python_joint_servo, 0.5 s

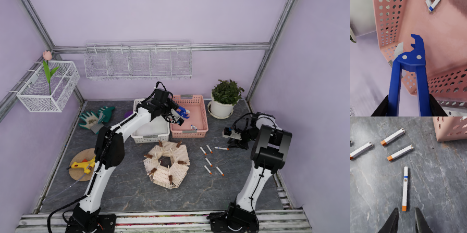R joints -23 119 86 -68 -33 -109, 354 -355 43, 7 56 -82, 99 -13 0, 24. L joints -33 139 126 -26 7 111, 545 -65 132, 58 -52 -63, -29 59 -75, 48. Camera -136 -53 874, 64 -1 -77, -2 -100 0
right.servo_j([-0.404, 2.072, 1.499, -1.185, -0.568, -1.907])
right.gripper.move(0.024)
left.servo_j([-0.574, 2.427, 2.199, -0.457, 0.123, 1.938])
left.gripper.move(0.048)

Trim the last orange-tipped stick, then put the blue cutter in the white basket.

right.servo_j([-0.406, 2.064, 1.486, -1.182, -0.576, -1.903])
right.gripper.move(0.025)
left.gripper.move(0.047)
